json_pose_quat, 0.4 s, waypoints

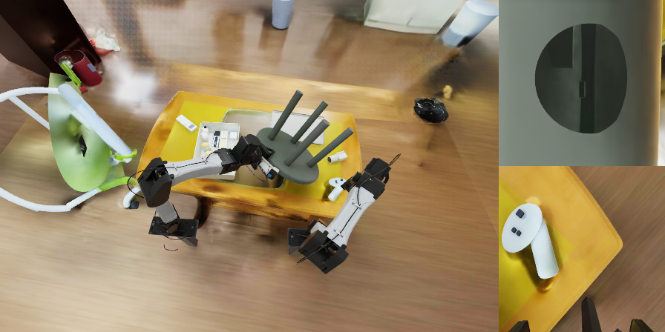R 154 -448 636, 25 -34 -91, -79 -62 1, 64. L 298 -97 651, 50 -69 -52, -30 42 -85, 30. Camera -198 -32 1433, 48 2 -88, 8 -100 2
{"right": {"position": [0.154, -0.448, 0.636], "rotation": [0.101, 0.878, -0.426, 0.191], "gripper": 0.064}, "left": {"position": [0.298, -0.097, 0.651], "rotation": [0.150, -0.268, 0.829, -0.466], "gripper": 0.030}}

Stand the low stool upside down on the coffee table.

{"right": {"rotation": [0.101, 0.879, -0.426, 0.191], "gripper": 0.065}, "left": {"position": [0.292, -0.119, 0.618], "rotation": [0.153, -0.252, 0.816, -0.498], "gripper": 0.000}}
